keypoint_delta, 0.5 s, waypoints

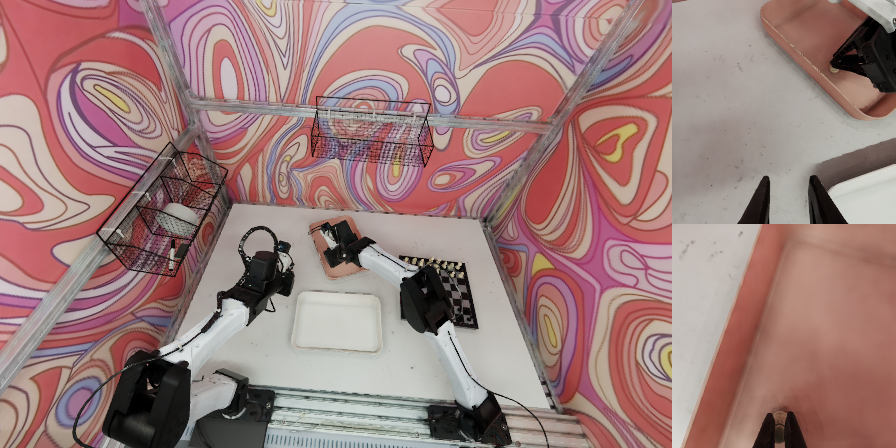R 4 849 580, -35 80 48, 82 1 58, 8. L -134 748 440, 24 66 71, 95 0 -32, 22. Camera 882, 2 76 65, 100 -3 0

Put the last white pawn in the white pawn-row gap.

R546418484510494518505494510 L500500500505500498496500501
